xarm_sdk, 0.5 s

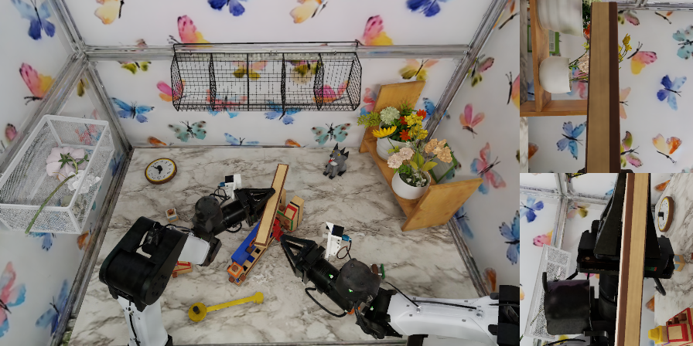R 223 0 214, 71 70 -2, 8 -11 -99, 39. L 374 30 202, 48 -87 10, -3 10 100, 16. Camera -120 62 867, 65 0 -76, -1 -100 0
right.set_servo_cartesian([223.2, 0.5, 213.7, -91.0, -8.0, -45.2])
right.set_gripper_position(353)
left.set_servo_cartesian([373.8, 29.6, 202.0, 84.4, 1.4, 28.8])
left.set_gripper_position(140)

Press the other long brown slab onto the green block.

right.set_servo_cartesian([231.6, -1.1, 213.3, -91.7, -7.1, -46.3])
right.set_gripper_position(344)
left.set_servo_cartesian([372.6, 28.1, 217.6, 82.4, -0.4, 28.3])
left.set_gripper_position(0)
